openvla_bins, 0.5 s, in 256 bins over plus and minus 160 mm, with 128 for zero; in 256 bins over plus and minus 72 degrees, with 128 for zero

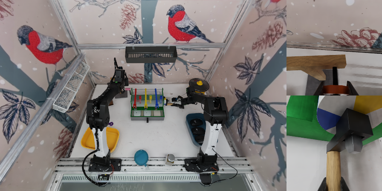R 251 76 996, -73 25 64, 0 -93 36, 18. L -170 -124 967, -5 -26 97, 100 -5 4, 32. Camera 848, -1 -66 -75

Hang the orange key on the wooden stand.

128 128 128 128 128 128 14 128 125 132 128 128 128 71
